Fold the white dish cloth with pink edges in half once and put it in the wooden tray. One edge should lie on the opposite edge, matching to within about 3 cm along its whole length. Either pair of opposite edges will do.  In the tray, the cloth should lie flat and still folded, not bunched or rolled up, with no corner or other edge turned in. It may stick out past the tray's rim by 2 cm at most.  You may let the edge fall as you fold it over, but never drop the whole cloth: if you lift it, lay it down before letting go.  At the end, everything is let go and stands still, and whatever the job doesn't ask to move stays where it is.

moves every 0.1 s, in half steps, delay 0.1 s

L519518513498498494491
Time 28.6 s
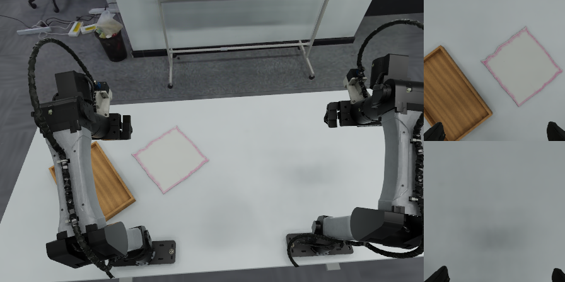C558 R588649364500588548600499502093 L426648358498588548600501502093

L539534526495494490491
L554548537489488485486
L555550547487482483491
L547546549487478483495
L546548547483474487491
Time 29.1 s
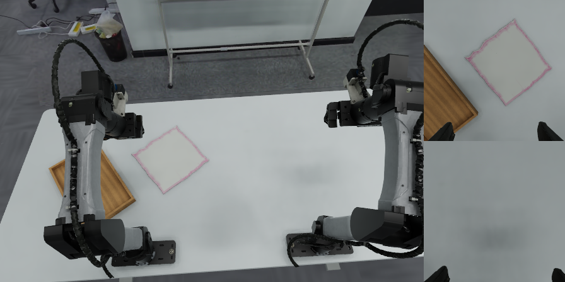C558 R588649364500588548600499502093 L436656362504592540600494503076

L548550545481474489491
L548548543481474489495
L548544545480472491490
L548540547482470493490
L548538545482472495495
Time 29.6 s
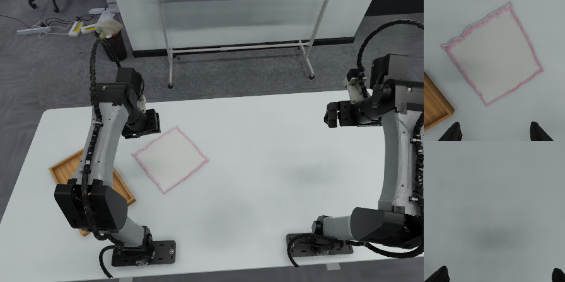C558 R588649364500588548600499502093 L446669370507597524598489516061

L548544541482472499491
L548548539480470501491
L548550537480472501495
L546554535482470503490
L542556530482470503490
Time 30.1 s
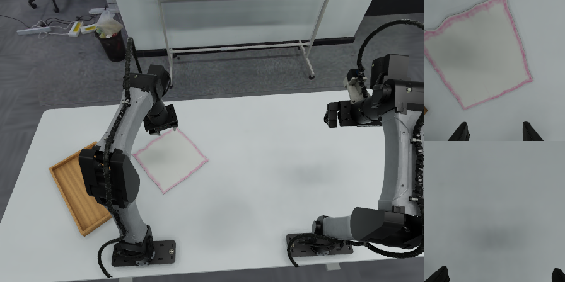C558 R588649364500588548600499502093 L458680378506599511595491530048

L543554528484470505495
L542556532488470505500
L542560530490472505500
L540562530492472504500
L538568532496472504500
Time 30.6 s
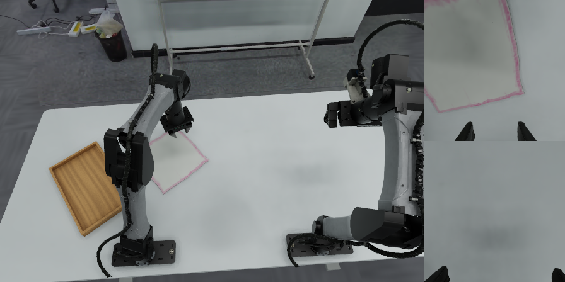C558 R588649364500588548600499502093 L467693384503600501590497544041

L536570534498472504500
L532566532498472504500
L523550525500478504500
L515542521500482504500
L509534517502484504500
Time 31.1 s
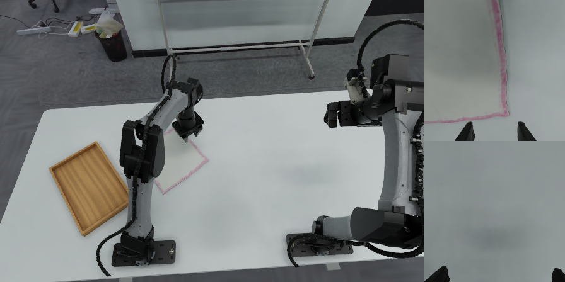C558 R588649364500588548600499502093 L474706388502600498583499555041

L505536512500486504500
L504540506498488504500
L502540502496490506500
L500538496496492506500
L500536496496494506500
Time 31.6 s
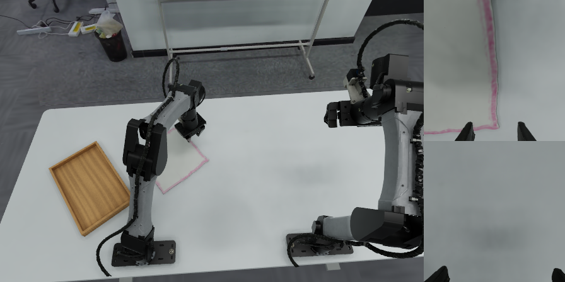C558 R588649364500588548600499502093 L476711391503600501579497561041

L500534494494494506500
L498532496494494506500
L498532494494494506500
L498526494494494506500
L496520492496496506500
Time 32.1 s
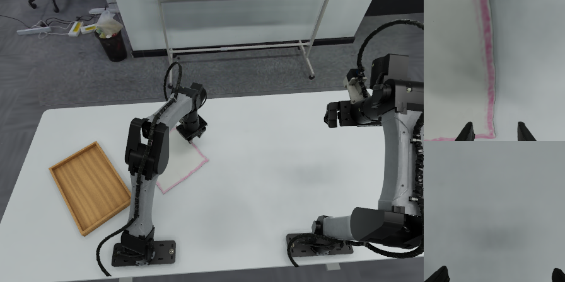C558 R588649364500588548600499502093 L477714392503600501578498563041

L497518490494498506500
L495516490494498506500
L495514490494498506500
L495514490494498506500
L495514490494498506500
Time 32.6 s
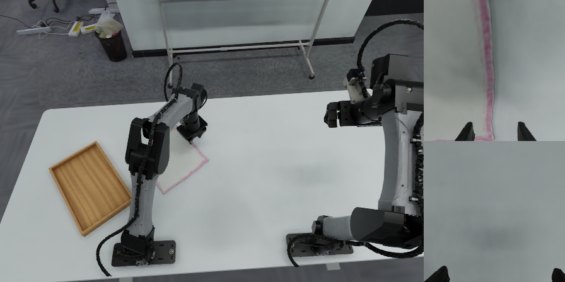C558 R588649364500588548600499502093 L477715392502600500577498563041

L494510492496498504500
L496504492
L496500494
L498498494
L498498496
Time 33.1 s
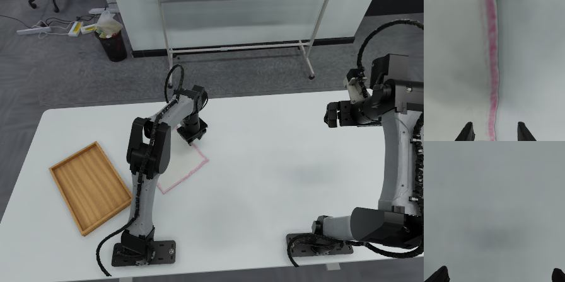C558 R588649364500588548600499502093 L476717391500600499577501564041

hold
hold
L500496502
L500496502
L502496502
L502496502
L500496502
L502496502
L502496502
L502496502
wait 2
L502496502
L502502502
L502508502500502500500
L502514502
L502520502
L502526502502504500500
L502530502
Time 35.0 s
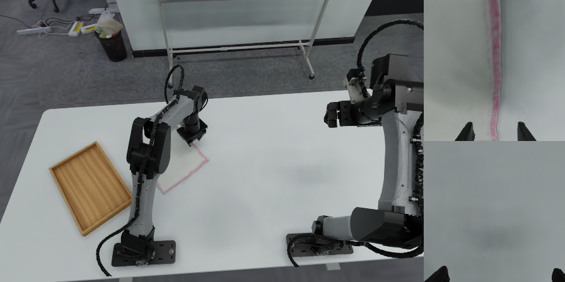C558 R588649364500588548600499502093 L476718391500600498577501564041

L502532502
L502530506
L502532508
L502534506
L502534506
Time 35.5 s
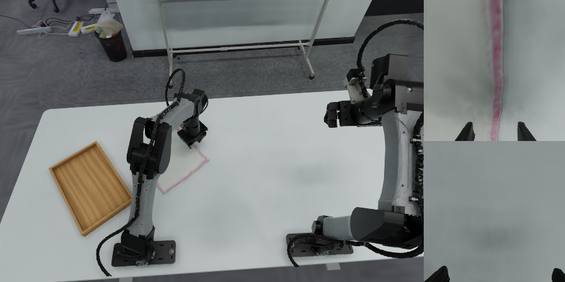C558 R588649364500588548600499502093 L476721390500600499577501564041

L500538504
L500542502
L500544502
L500546500
L500544502
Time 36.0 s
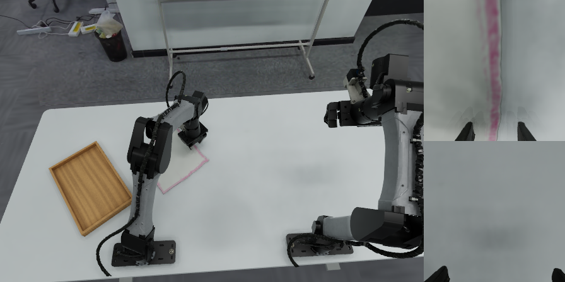C558 R588649364500588548600499502093 L476724391501600499577500564041

L498542500
L498546500
L500500500500500500500
L500500500
hold
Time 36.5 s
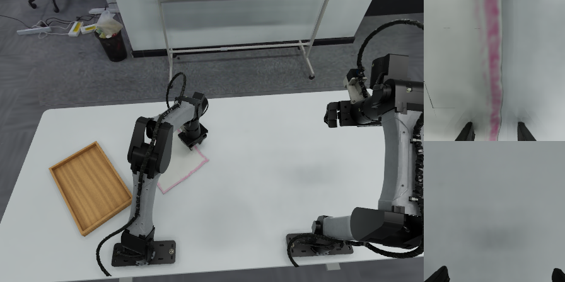C558 R588649364500588548600499502093 L476725391501600499577500564041

L502502504
L502494504
L502486504
L502486504
L502488504
L502490504502500500460
L502492504502500500460
L502492504502500498483
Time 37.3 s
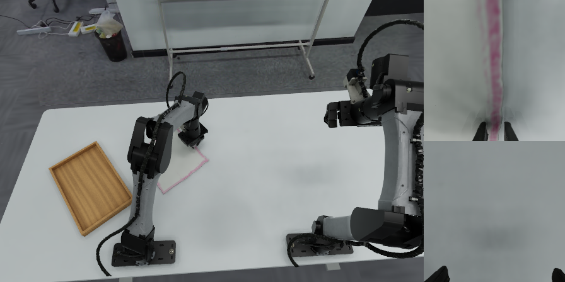C558 R588649364500588548600499502093 L476724391500600499577500564013

L502492506502500498493
L502492506502500498493
L502492506502500498493
L500494502
L500496500
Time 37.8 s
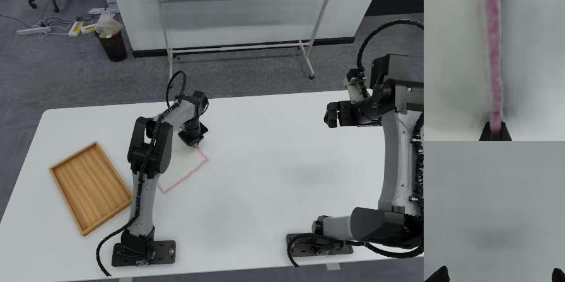C558 R588649364500588548600499502093 L477723391501600500577500564008

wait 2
L496472498
L492446494
L483412485
L473386476
L454384461500502500493
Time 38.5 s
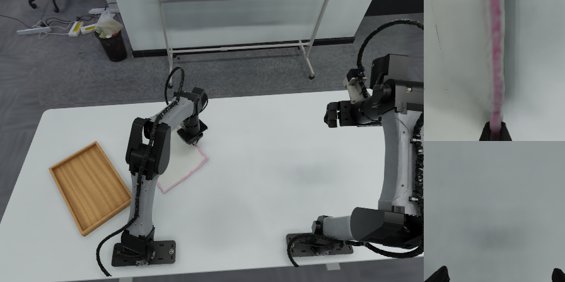C558 R588649364500588548600499502093 L476716390501600500577500564008

L437394448
L427426438494504502493
L426454432492504504493
L434480434490504503493
L437496438490506503493
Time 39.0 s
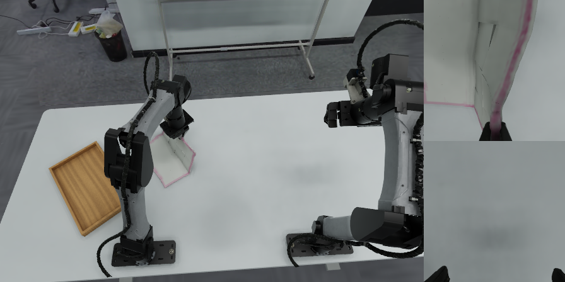C558 R588649364500588548600499502093 L464696382502600503576497565009

L437504442492506502493
L439506447494506502493
L458506464
L467510474
L473518478
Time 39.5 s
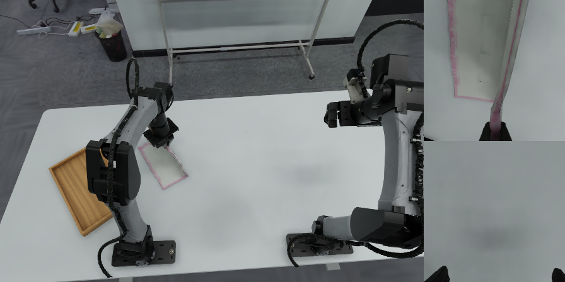C558 R588649364500588548600499502093 L453694372501600499577500564009

L469522478
L473520484
L478516491
L482514493
L484514495
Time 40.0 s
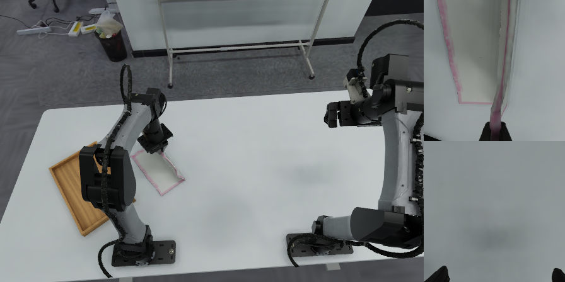C558 R588649364500588548600499502093 L449696367500600498577501563009

L482514493
L482516493
L486514493
L490512497
L494510502
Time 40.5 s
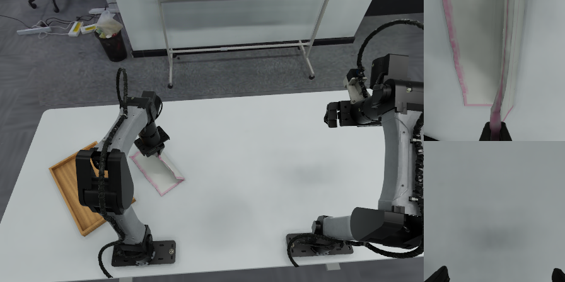C558 R588649364500588548600499502093 L446697366500600498577501563009

L496510502
L496510502
L496510500
L496508500
L498504502
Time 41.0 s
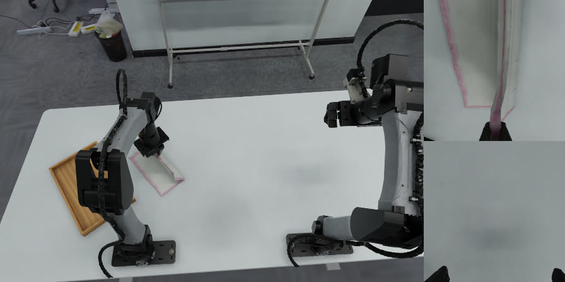C558 R588649364500588548600499502093 L446698366501600499578500563009

hold
hold
hold
L496508496509500488493
L492518492517500479493
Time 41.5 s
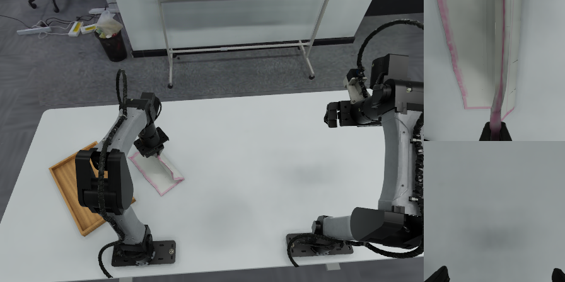C558 R588649364500588548600499502093 L445699366501600499578500562009

L487526487524500469493
L492526498530502464493
L488536501534504464493
L484544499536506464493
L476546495521508481493
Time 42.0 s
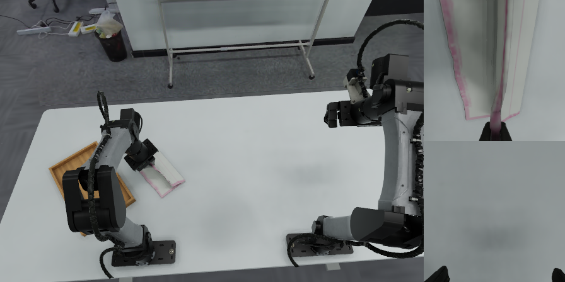C558 R588649364500588548600499502093 L440706359518598511573480565009

L476538497510508497493
L478528503502510508493
L486522501500508508493
L486530495489506515493
L484536493483502519493
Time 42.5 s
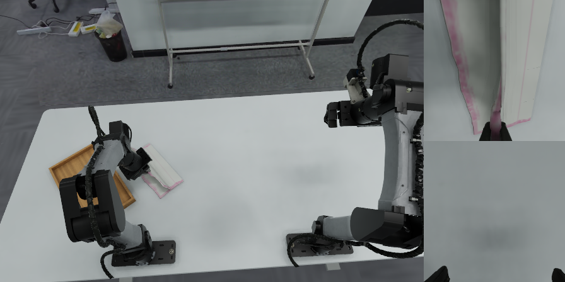C558 R588649364500588548600499502093 L436711356521597515574474562009

L486540493481502521493
L490530495483500517493
L492524500487498515493
L494522502487496515493
L496524504485496517493
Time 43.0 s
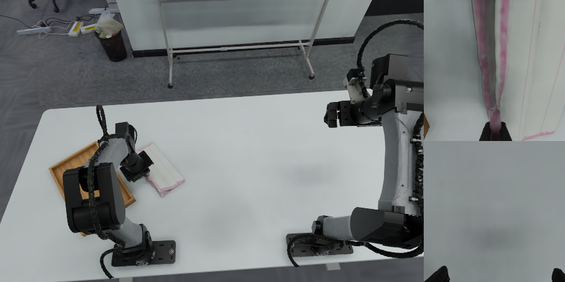C558 R588649364500588548600499502093 L433716354511599506578487562009

L496524506485496517493
L496522508487496517493
L494514508491496514529
L495508510493496510529
L495504510496496506520
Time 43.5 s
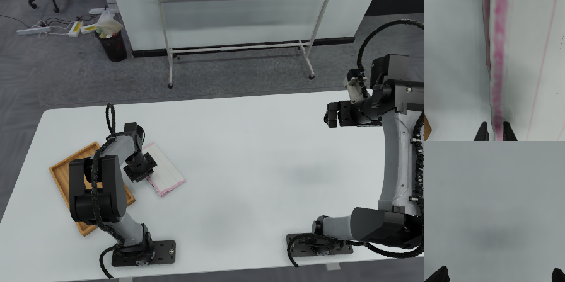C558 R588649364500588548600499502093 L433720354503600499579498562026

L497502510498496506500
L500504508
L500504508
L500504508
L498502506
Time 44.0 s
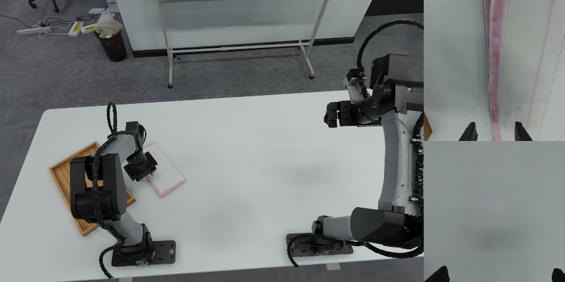C558 R588649364500588548600499502093 L433720355501600499578500563036

hold
hold
hold
hold
L493504510
L485506517
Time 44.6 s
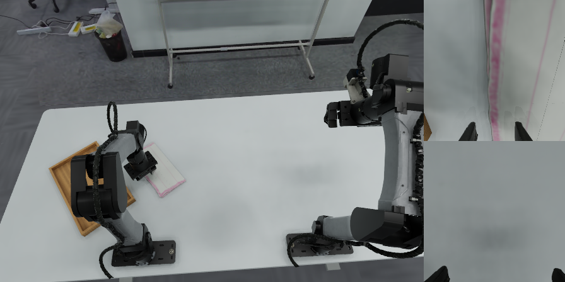C558 R588649364500588548600499502093 L433720355500600499577501563036

L481508521
L481506519500502498500
L481506515
L485504511
L492508506
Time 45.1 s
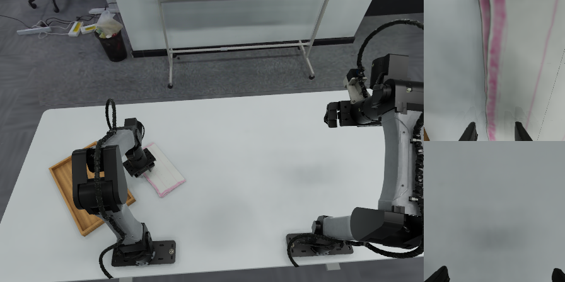C558 R588649364500588548600499502093 L430721359500600498577501564036

L496512502
L496518500
L496518498
L496514496
L496512492
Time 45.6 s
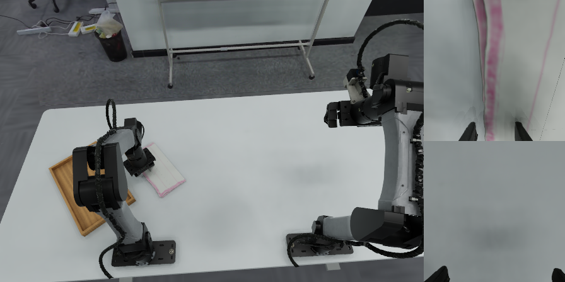C558 R588649364500588548600499502093 L430723360500600499577501564036

L499510490498502498464
L499510488496502498464
L499510488496502498487
L499508486496502498493
L501506490498502498493
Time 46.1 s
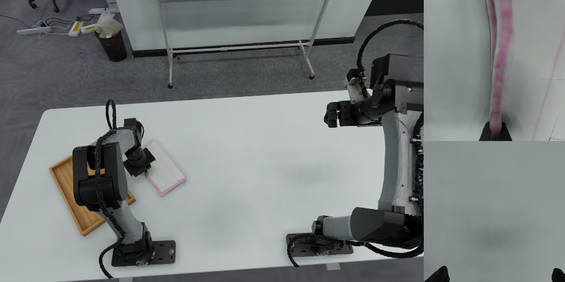C558 R588649364500588548600499502093 L429724361500600499577501563009

L502504492498502498493
L502502494
L502500494
L502500496
L502500496
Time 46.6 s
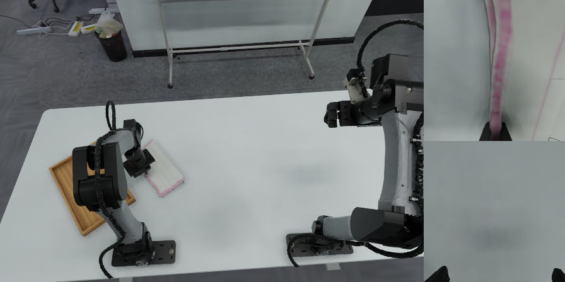C558 R588649364500588548600499502093 L429724360500600499578500562009

L502500496
L502500496
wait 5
L500478498
L500456498
L500420500
L500388508
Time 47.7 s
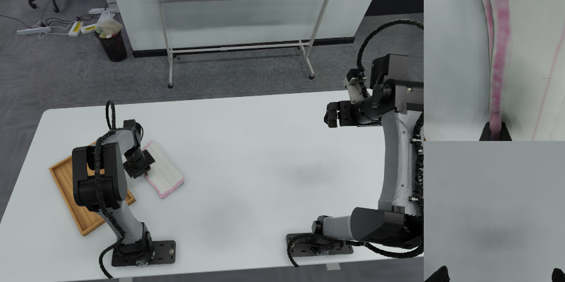C558 R588649364500588548600499502093 L430723358501600495578502562008

L497382516508500500493
L497390514508500500493
L498424502
L498446500
L498462502
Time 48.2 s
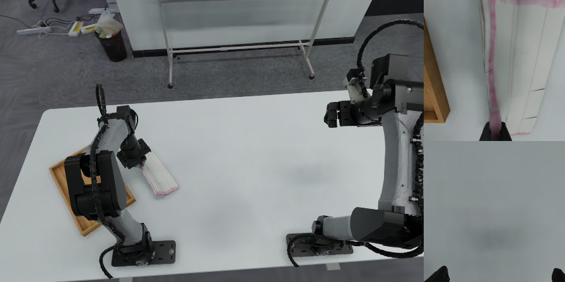C558 R588649364500588548600499502093 L430707359502600496578501562008

L495468510508500502493
L495472518510500503493
L495472520512500503493
L495474522514500503493
L495474524514500503493
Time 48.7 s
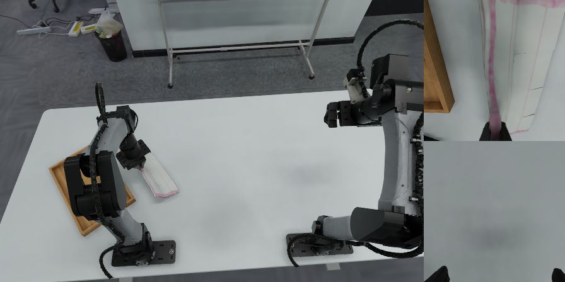C558 R588649364500588548600499502093 L430705357502600493578503562008

L495478522512500503493
L495484516508500502493
L498496508
hold
hold
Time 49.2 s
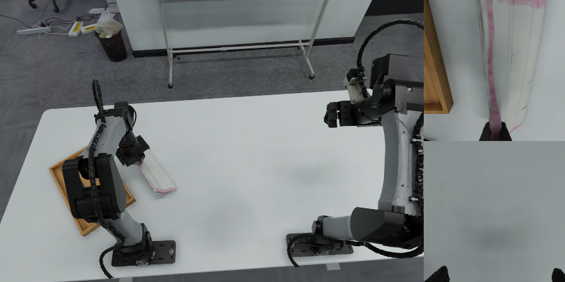C558 R588649364500588548600499502093 L430702360502600498578500562008

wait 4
L482478503
L466454504
L436432506
L416428501
L410454491492504500493
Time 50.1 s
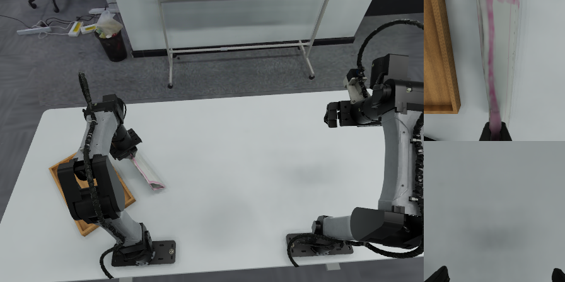C558 R588649364500588548600499502093 L422693363500600504576498564008

L417482487486506497493
L427502484484510495493
L427512488484510495493
L424518490488510495493
L424524490490510497493
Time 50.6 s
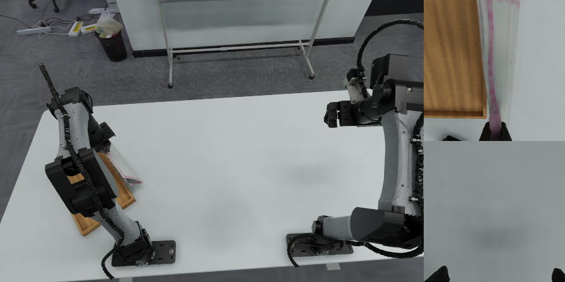C558 R588649364500588548600499502093 L403687364499600503576499565008

L433544482492508498493
L443560477494508496493
L449572475496508496493
L452582471496508496493
L452584469496508496493
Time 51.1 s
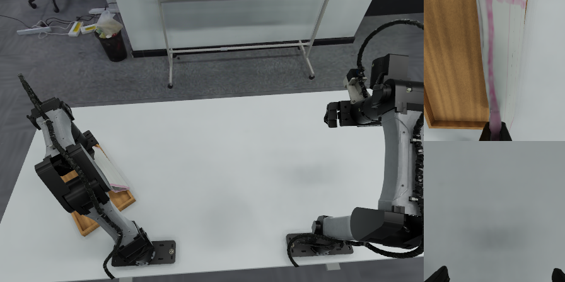C558 R588649364500588548600499502093 L390694358500600500576500565008

L452582469498508498493
L446576467498506498493
L444572465500506498493
L446568465500506498493
L463556474498508498493
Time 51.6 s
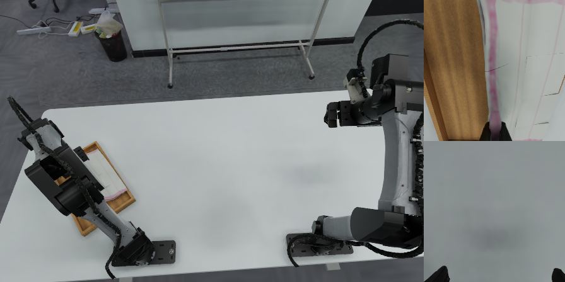C558 R588649364500588548600499502093 L379705350500600499576500565008

L475554483498508496493
L483552487498508496493
L487554485498506494493
L487552481498504494493
L491546485498502494493
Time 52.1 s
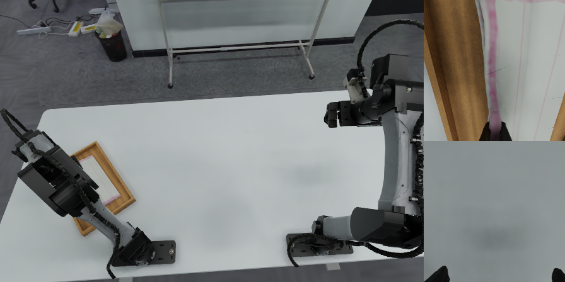C558 R588649364500588548600499502093 L373711346499600500577501563008

L495542490498504494493
L499540490498504494493
L501540490496502492493
L501540488496502492493
L501540488496502492493
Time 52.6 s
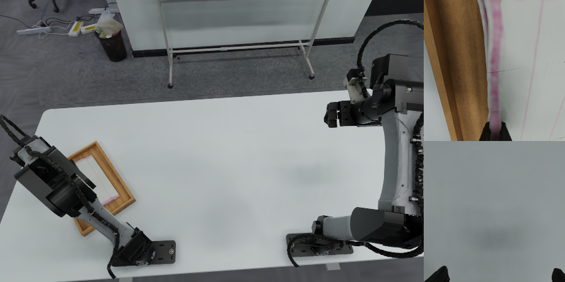C558 R588649364500588548600499502093 L370714345498600500578501563008

L503534490498502494493
L506530492498502494493
L510528495496502492493
L510526497496502492493
L512524497496500492493
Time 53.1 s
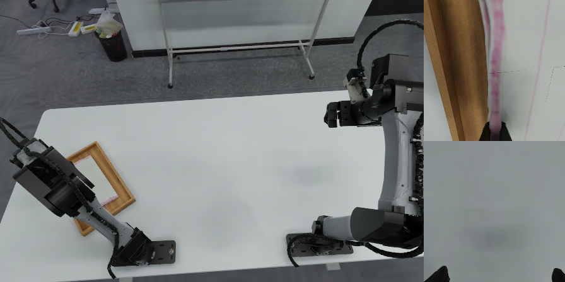C558 R588649364500588548600499502093 L369716344498600500578501563008

L510522497498500494493
L508514496
L506506498
hold
hold
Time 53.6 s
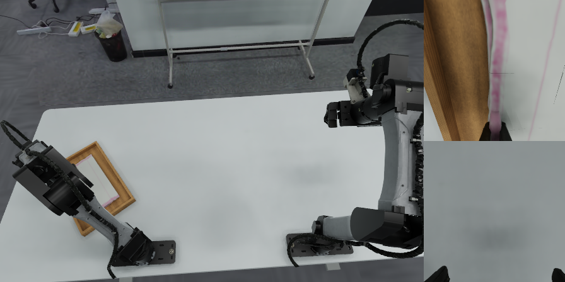C558 R588649364500588548600499502093 L370719343500600499578501563008

L502500500500500498519
L500500500500500498519
L500500500500500498515
hold
hold
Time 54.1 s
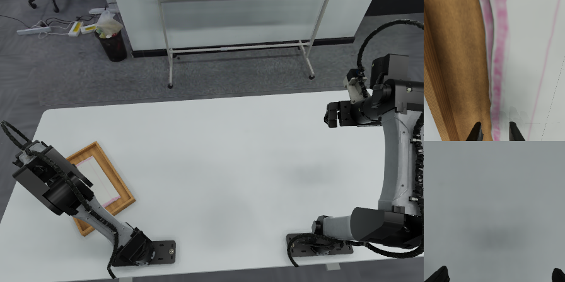C558 R588649364500588548600499502093 L370719343501600499578500563026

hold
L498472504
L498448504
L504408508
L511380511
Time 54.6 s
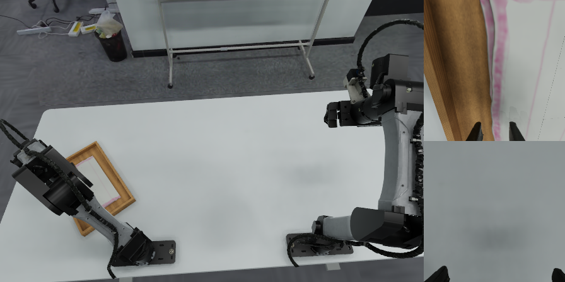C558 R588649364500588548600499502093 L369717344501600499578500563026

L527370514500500500534
L541370516500500500534
L551396513498498498540
L550422507496498498534
L538450498496496498523
